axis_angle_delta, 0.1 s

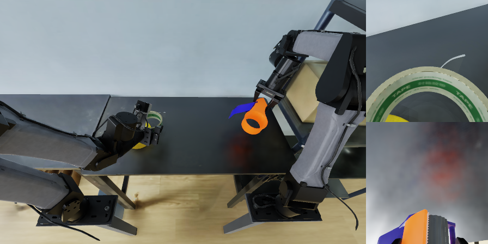R 342 -311 95, -19 25 -95, -59 -80 -10, 45. L 281 119 60, 81 -36 -46, -41 -91 -1, 88. Camera -99 10 551, 62 -3 -78, -2 -100 2

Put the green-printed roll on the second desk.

right position: 0.0 -0.1 -0.2; rotation: 0.82 0.07 -0.56 0.3; gripper: 0.0
left position: 0.1 1.7 1.3; rotation: -0.33 -0.46 -0.82 5.2; gripper: 4.7
